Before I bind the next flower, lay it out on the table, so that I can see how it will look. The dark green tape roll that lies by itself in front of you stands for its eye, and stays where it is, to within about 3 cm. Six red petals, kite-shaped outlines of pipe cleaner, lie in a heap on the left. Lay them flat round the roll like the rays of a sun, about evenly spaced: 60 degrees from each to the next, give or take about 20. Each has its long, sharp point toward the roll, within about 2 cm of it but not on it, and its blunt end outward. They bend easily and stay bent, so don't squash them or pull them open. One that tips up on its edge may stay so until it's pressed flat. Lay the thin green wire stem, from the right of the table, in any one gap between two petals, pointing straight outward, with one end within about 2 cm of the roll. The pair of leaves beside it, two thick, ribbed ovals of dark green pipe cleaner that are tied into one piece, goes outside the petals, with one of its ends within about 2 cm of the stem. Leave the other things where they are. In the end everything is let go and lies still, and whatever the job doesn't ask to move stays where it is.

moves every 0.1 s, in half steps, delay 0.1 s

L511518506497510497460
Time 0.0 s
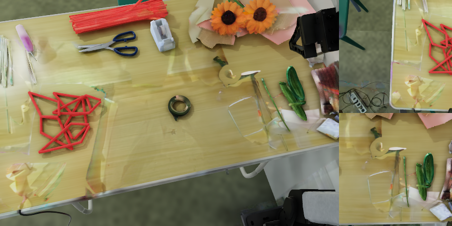C563 R571600340490589545597499524092 L397600297487588546596500527092

L521536515494520495460
L535554523492532494460
L546562532494542492470
L538546526496536492481
L540546527495538491495
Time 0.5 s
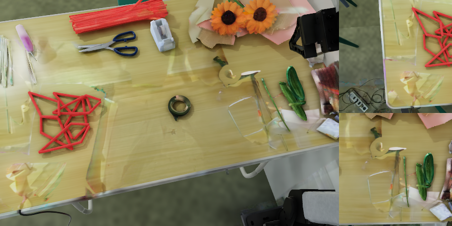C563 R571600340490589545597499524092 L402610299496591541599498514025

L543550530496540492500
L538544526496536492500
L541548526495538491500
L544550528498540490500
L539542524498534490500
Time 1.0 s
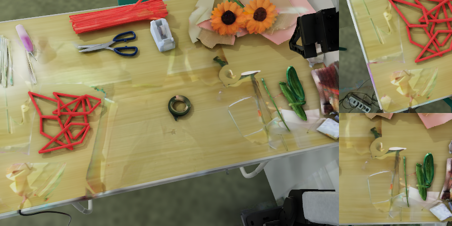C563 R571600340490589545597499524092 L408621303508593535600493494023

L542548524496536489500
L544552528496540489500
L539544524498536490500
L542550524496538489500
L544550528497540487500
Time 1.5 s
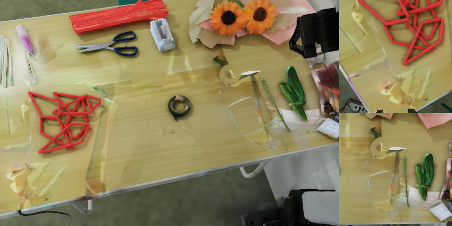C563 R571600340490589545597499524092 L415632307520594526596487474023

L539544524499536489500
L539544522497534487500
L536536522500532490500
L538538523499532489500
L532530518500526490500
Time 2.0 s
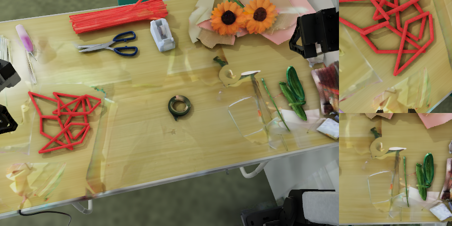C563 R571600340490589545597499524092 L421642311529594516588480456023

L527522517502522491500
L523514516504520493500
L521514515502518491500
L519512518504516493500
L518508520504514493500
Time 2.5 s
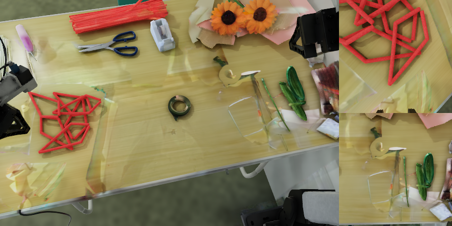C563 R571600340490589545597499524092 L424648312533594508581476447023

L518504520505514494500
L516502521506514492500
L515498523508512494500
L512492523509508495500
L509488523509506495500
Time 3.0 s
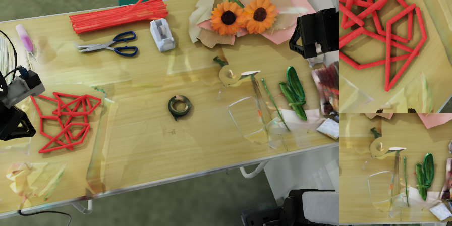C563 R571600340490589545597499524092 L426652312535594504578473443023

L508486522509504495500
L508486522509504495500
L508486522509504495500
L508486522509504495500
L507488516508504496500
L505492509505502497500
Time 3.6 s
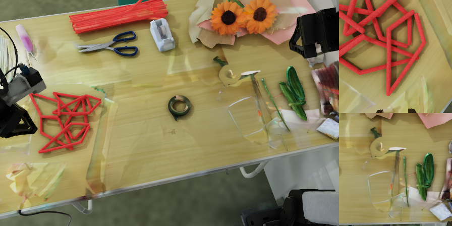C563 R571600340490589545597499524092 L427651314537593506577473441023

L503496505
L500498503
hold
hold
hold
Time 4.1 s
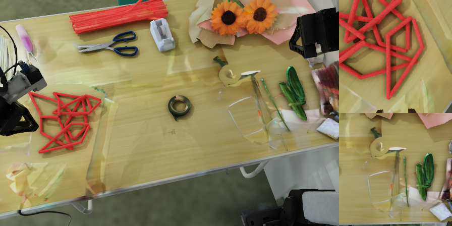C563 R571600340490589545597499524092 L427650315538592507576473440023

L503522500
L507540501497500500500
L510544490493500499500
L513552477486500499500
L511548478487498500500
L509546479490498500500
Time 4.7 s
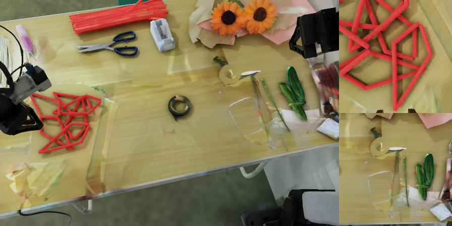C563 R571600340490589545597499524092 L428655318538592509575476438023

L508542478490496500500
L506538477487496500500
L506534477487496500500
L506536479489496501500
L505534478490496500500
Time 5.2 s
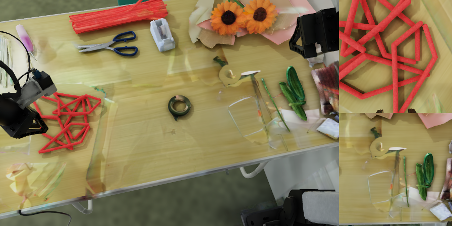C563 R571600340490589545597499524092 L429660318538592509574475438023

L506532477487496500500
L503526477487496500500
L503522477490496500500
L502518478492496501500
L502516478492496501500
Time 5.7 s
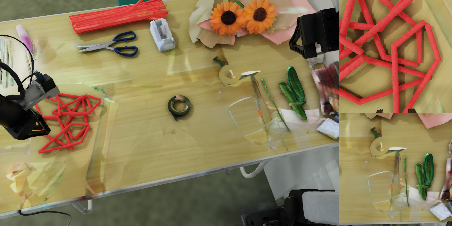C563 R571600340490589545597499524092 L430662317538592508574475438023

L502514478492496501500
L501514480492496501500
L500510484494496501500
L499506492
L498502496
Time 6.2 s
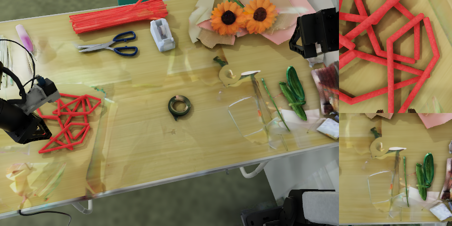C563 R571600340490589545597499524092 L430664315538592505575472440023

hold
hold
hold
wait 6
L506510505
L512522510
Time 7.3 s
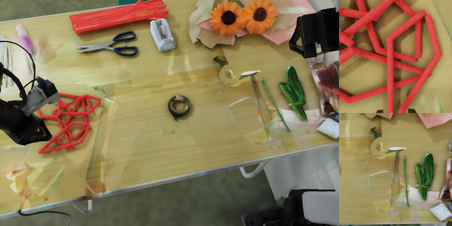C563 R571600340490589545597499524092 L430665315538593505576473441023

L513522506
L513528503494500498500
L512534502493498499500
L512540502491498498500
L511540499490498500500
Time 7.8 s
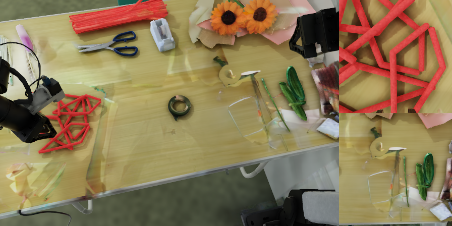C563 R571600340490589545597499524092 L432666318537592509575475439023

L508538499491498498500
L507534501491500498500
L507534501491500498500
L507534504491500498500
L507528504493500499500
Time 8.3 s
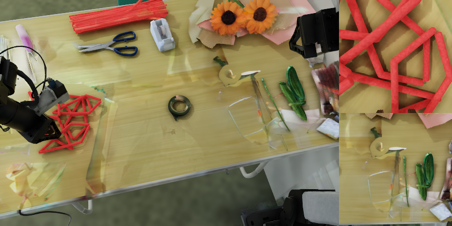C563 R571600340490589545597499524092 L434670319537593507576474440023

L506522502493500499500
L503516503
L500516503
L500516503
L500516503
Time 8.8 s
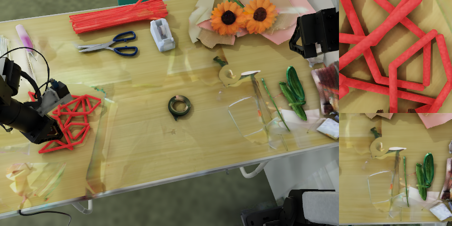C563 R571600340490589545597499524092 L434672318537593506576473440023

L499510504
L499502507
L501502506
hold
hold
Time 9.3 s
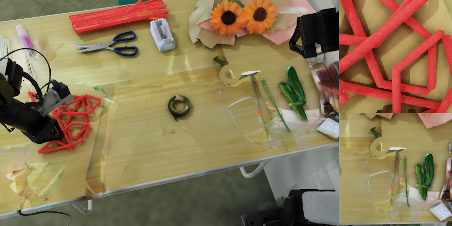C563 R571600340490589545597499524092 L434673319538593505576472441023

hold
hold
L500500500500500500483
L498500499500500500483
L500498500500500500494
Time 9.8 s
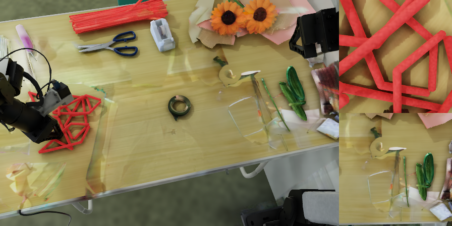C563 R571600340490589545597499524092 L434674319538593504576472441007

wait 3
L499484504506500499500
L499474507510500500500
L498458512514500501500
L499444514519500502500
L498428519524500502500
L498418519527500502500
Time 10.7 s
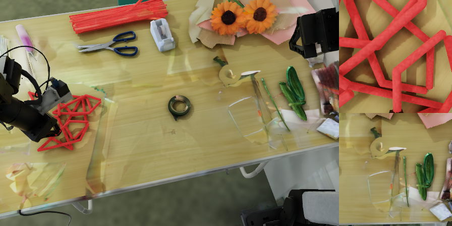C563 R571600340490589545597499524092 L434670320537593508576475440003

L500436513520500501500
L499456507514500501500
L499476504508500499500
L500480503506500499500
L500480503506500499500
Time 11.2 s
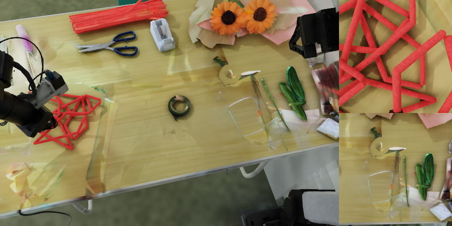C563 R571600340490589545597499524092 L434664322536592515576480438003

L500480503506500499500
L500480503506500499500
L500484503
L500492500
hold
hold
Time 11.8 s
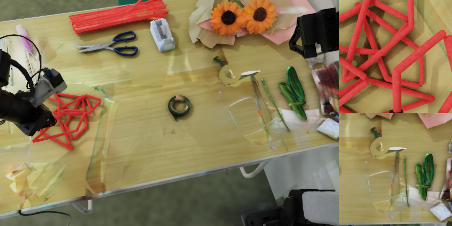C563 R571600340490589545597499524092 L434662322536592518576482437003

hold
L524490517501486496500
L547480534501472493500
L544480531501474493500
L548478539499468492500
L551478545499464492500
L553478549499462492500
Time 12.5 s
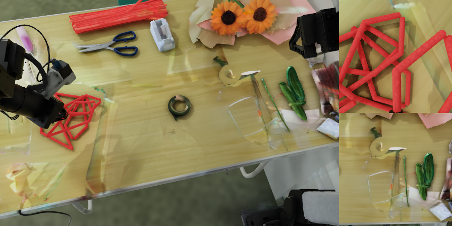C563 R571600340490589545597499524092 L443658327538590522582479446003

L559486548495458491500
L556492551494454492500
L550500549492456494500
L550512549488454493500
L552518550488450493500
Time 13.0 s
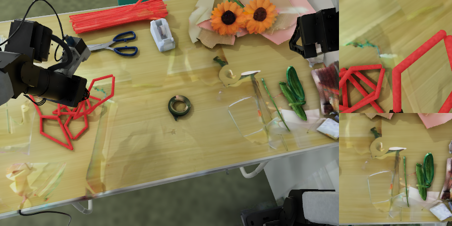C563 R571600340490589545597499524092 L457650337538586533589474464003

L543520545489456494500
L545520547489454494500
L547520554491450492500
L536524548491456495500
L540526546491452495500
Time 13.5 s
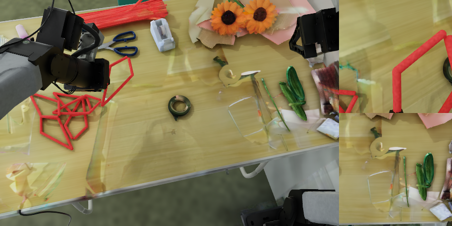C563 R571600340490589545597499524092 L470647345536585539593467487003

L545526552492448494500
L531530544493458496500
L534534543493454496500
L538534549494448495500
L544538557492444494500
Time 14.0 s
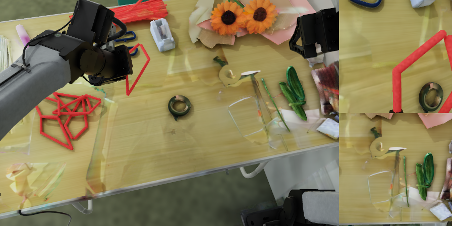C563 R571600340490589545597499524092 L480645353532583546591460509003

L553542556492444494500
L548546552491446495500
L541548551493448496500
L535548546493450496500
L530550545494452498500
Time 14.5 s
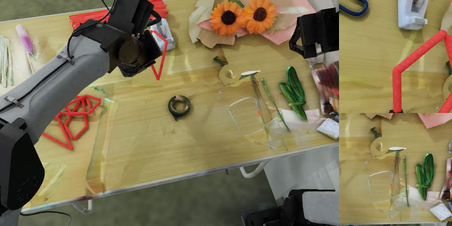C563 R571600340490589545597499524092 L494645363525582552582454534003

L522560536493458499500
L516570531492464504500
L504592521488474508500
L499608517487482513500
L492616506485488516500
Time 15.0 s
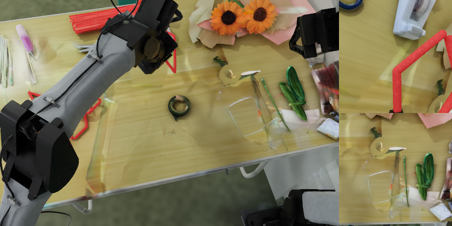C563 R571600340490589545597499524092 L501649368518583553572453551003

L489610501486492517500
L488598498487494515500
L488584498491494514500
L489570501493496512500
L490570497493496512500
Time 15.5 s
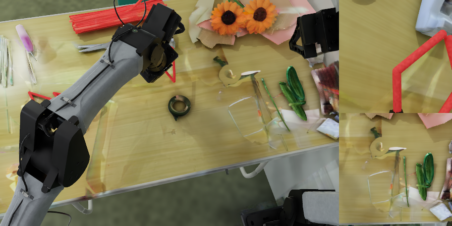C563 R571600340490589545597499524092 L501660368513587547572459555003

L491574495493496512500
L491576492491496514500
L489580491491496514500
L489584488491496514500
L487588487490496515500
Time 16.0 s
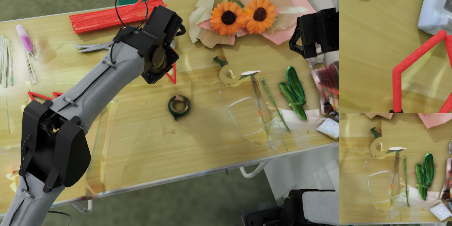C563 R571600340490589545597499524092 L501662368513587547573459556003

L485582487489496514500
L486570491491496514500
L485570493491496514500
L485570493491496514500
L485566493493496512500
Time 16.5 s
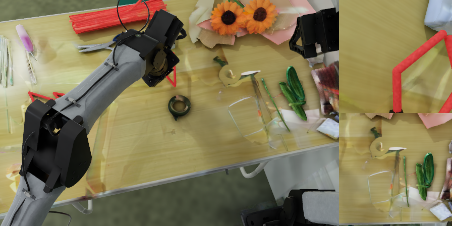C563 R571600340490589545597499524092 L501665367512588546573461556003

L487562494493496512500
L487554494494496511500
L491538495496498507500
L495516496
hold
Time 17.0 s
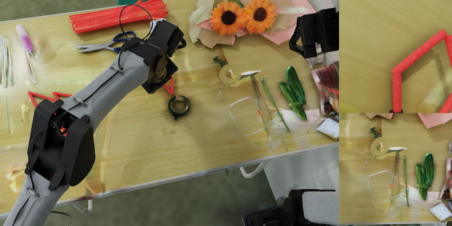C563 R571600340490589545597499524092 L499673366507590542574467559003

hold
L502496501
L502496501
L500496500
hold
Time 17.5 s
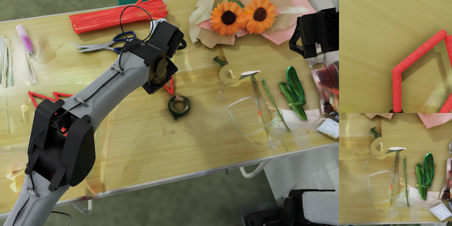C563 R571600340490589545597499524092 L499673366506590543574467558003

hold
L500496497
L500496497
hold
L498496499498500499525
L500498497498500499525
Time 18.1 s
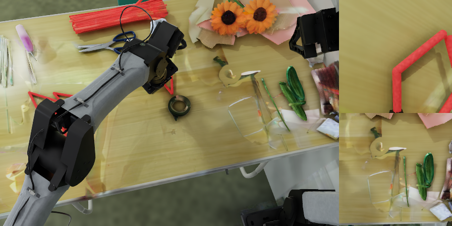C563 R571600340490589545597499524092 L499673367507590544574466558008

L500500497497500500513
L498504496
hold
hold
L505482504503500497500
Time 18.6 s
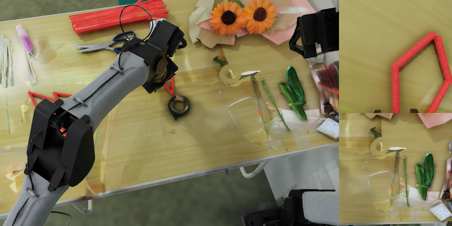C563 R571600340490589545597499524092 L499672366507590544574466558027

L506464508507500495500
L508432512512500492500
L508402512517500488500
L507364514524500486500
L506330515531500481500
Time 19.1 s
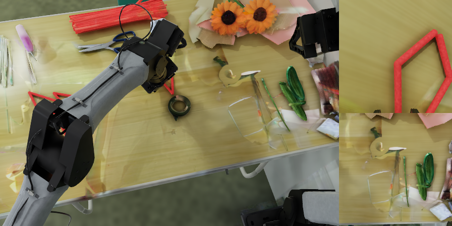C563 R571600340490589545597499524092 L499670366507590543574466558027

L505356517528500484495
L482380503514502489500
L458410489502504494500
L432430478493504496500
L418428480493506496500
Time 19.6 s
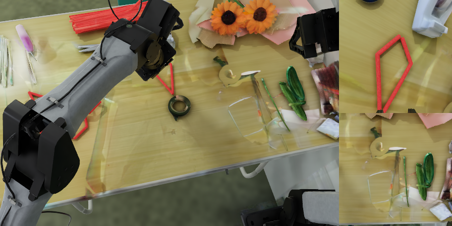C563 R571600340490589545597499524092 L497652364512587548572459556023

L415426477493508496500
L443436484498508496500
L447444483497510497500
L441452475493510499500
L426452471490510500500
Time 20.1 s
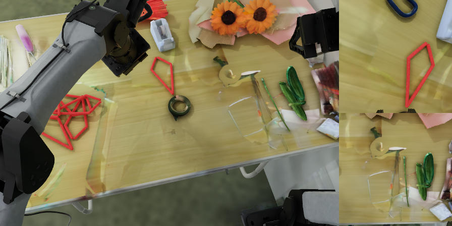C563 R571600340490589545597499524092 L482647359512592537573466560023

L440448485497508497500
L440448485500510497500
L437454477497512497500
L424456469491512498500
L440458482497510497500
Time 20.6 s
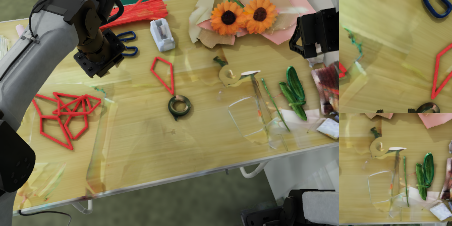C563 R571600340490589545597499524092 L469645353512596525575475561023

L440462485498510499500
L440466479497512497500
L426468471493512499500
L440468482498510499500
L440474482498510499500
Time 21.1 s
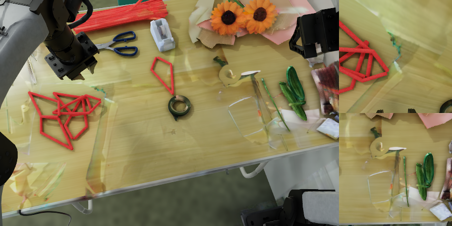C563 R571600340490589545597499524092 L454644348511598513577483562023

L438482475496512499500
L424486469493512499500
L438482481497510500500
L441482480497510500500
L439488476494512501500
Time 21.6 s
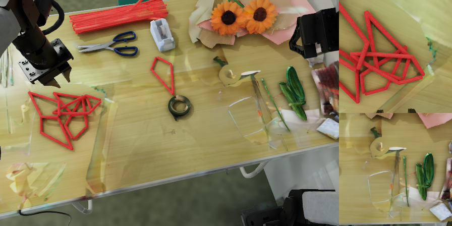C563 R571600340490589545597499524092 L441646342511599503578490561023

L425494472492510501500
L437494482497508500500
L441510483497510500500
L442524479494512501500
L450518482496510502500
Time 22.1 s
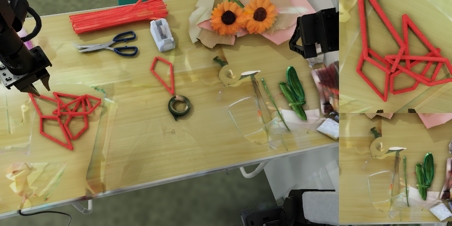C563 R571600340490589545597499524092 L429649337511599493580495559023

L455522489502506501500
L465530495506506502500
L473528496506506502500
L473512498509504502500
L475504503510504503500
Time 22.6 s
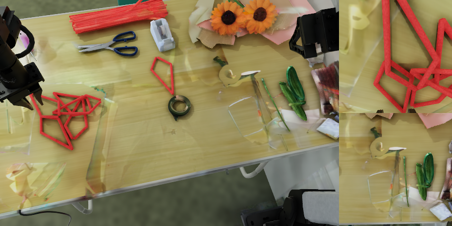C563 R571600340490589545597499524092 L423659333512598487581498558023

L476500504510502503500
L479494506512502504500
L481492508512502504500
L481490508512502504500
L479490506512502504500
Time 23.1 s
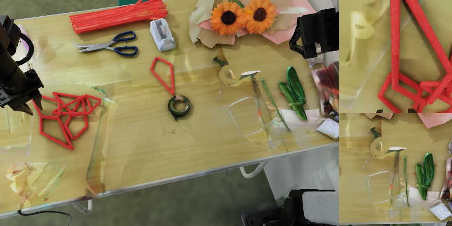C563 R571600340490589545597499524092 L421663332512598486582498558023

L479490506512502504500
L481484508512502504500
L482480509512502504500
L484476510512502504500
L486476511512502504500
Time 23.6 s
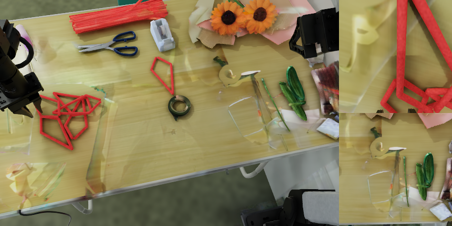C563 R571600340490589545597499524092 L421666331512598486582498558023

L486476511512502504500
L486476511513502503500
L488478508510502503500
L492486504
hold
hold
